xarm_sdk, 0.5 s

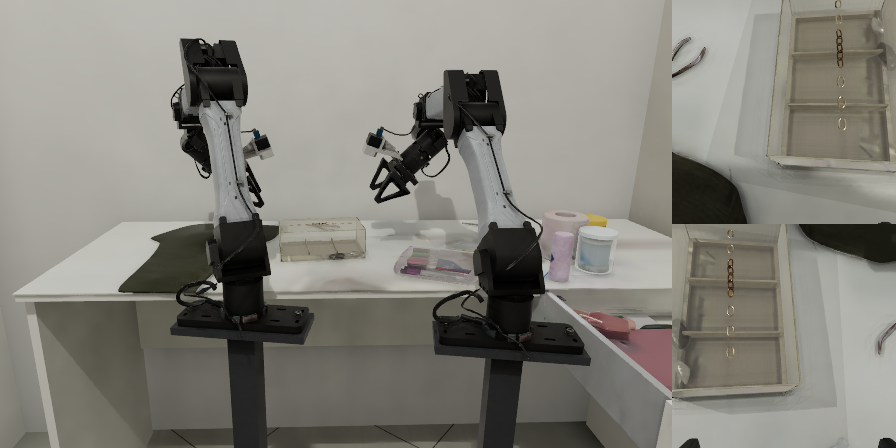R 454 18 138, -3 72 -69, 97 20 17, 83. L 375 289 135, 36 -62 -70, -92 -34 -17, 82. Camera -672 -40 363, 96 13 -26, 14 -99 0
right.set_servo_cartesian([454.3, 18.4, 137.5, 166.6, -44.5, 111.4])
right.set_gripper_position(742)
left.set_servo_cartesian([374.7, 289.4, 134.8, -166.6, -44.1, -79.1])
left.set_gripper_position(736)

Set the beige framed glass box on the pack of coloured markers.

right.set_servo_cartesian([446.5, 32.3, 65.1, 167.3, -44.1, 112.5])
right.set_gripper_position(739)
left.set_servo_cartesian([377.9, 280.0, 65.0, -167.1, -44.0, -80.2])
left.set_gripper_position(726)
